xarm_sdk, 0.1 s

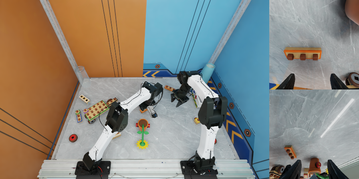R 368 -218 129, -13 24 -96, -87 -49 0, 47. L 373 -10 83, 21 12 -97, -51 86 0, 63. Camera -135 58 871, 65 1 -76, 0 -100 -1
right.set_servo_cartesian([367.6, -218.1, 129.1, -179.9, 15.6, -60.7])
right.set_gripper_position(423)
left.set_servo_cartesian([373.3, -9.9, 82.5, -179.8, 14.0, -149.6])
left.set_gripper_position(571)

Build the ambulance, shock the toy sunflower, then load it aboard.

right.set_servo_cartesian([362.1, -217.1, 137.0, -179.6, 15.9, -60.3])
right.set_gripper_position(431)
left.set_servo_cartesian([375.2, -13.1, 71.5, -181.1, 14.5, -150.2])
left.set_gripper_position(567)
